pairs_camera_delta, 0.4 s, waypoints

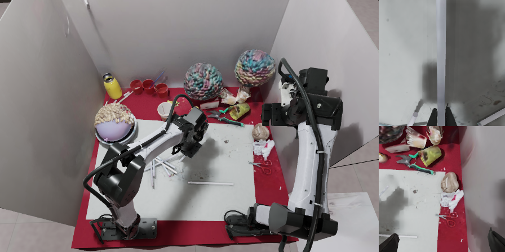R 279 -30 731, 1 1 100, 100 -1 -1, 92. L -2 100 936, 12 40 91, 76 56 -35, 7. Camera 931, -1 -49 -87

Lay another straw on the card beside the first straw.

R: position x=+0 y=+0 z=+0 | L: position x=+50 y=-2 z=+12 rotation rx=+1.8 ry=+18.9 rz=+29.2 grip=-5
